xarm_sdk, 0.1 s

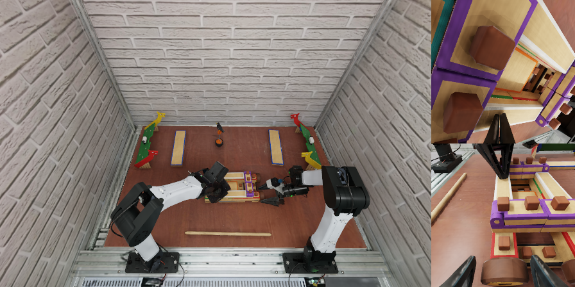R 269 -155 51, -1 93 -37, 100 1 -1, 63. L 266 19 76, 24 -43 -87, 43 -76 49, 0. Camera -118 65 903, 63 0 -78, 0 -100 0
right.set_servo_cartesian([268.9, -155.2, 51.2, -178.1, -68.5, 88.9])
right.set_gripper_position(578)
left.set_servo_cartesian([265.7, 18.7, 76.3, 150.6, 0.2, 29.5])
left.set_gripper_position(0)

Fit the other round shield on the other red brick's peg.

right.set_servo_cartesian([272.0, -171.3, 55.8, -179.0, -63.9, 90.2])
right.set_gripper_position(587)
left.set_servo_cartesian([252.1, 34.9, 55.3, 156.4, 1.2, 30.0])
